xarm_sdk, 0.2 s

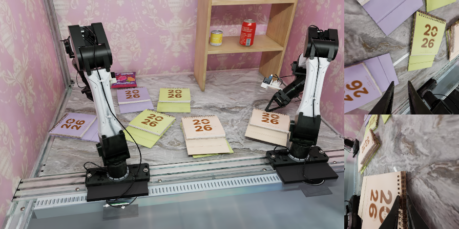R 290 -334 28, -6 75 -66, 71 -43 -55, 15. L 298 352 108, -11 -36 -93, -49 -79 37, 28. Camera -635 224 657, 83 -12 -55, -14 -99 0
right.set_servo_cartesian([290.2, -333.6, 28.3, -139.9, -30.6, 35.6])
right.set_gripper_position(139)
left.set_servo_cartesian([298.2, 351.7, 107.5, 158.4, -5.5, -29.7])
left.set_gripper_position(251)

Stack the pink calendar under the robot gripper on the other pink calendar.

right.set_servo_cartesian([290.6, -333.1, 32.1, -140.2, -30.5, 35.9])
right.set_gripper_position(0)
left.set_servo_cartesian([298.2, 351.7, 107.6, 158.5, -5.5, -29.8])
left.set_gripper_position(259)
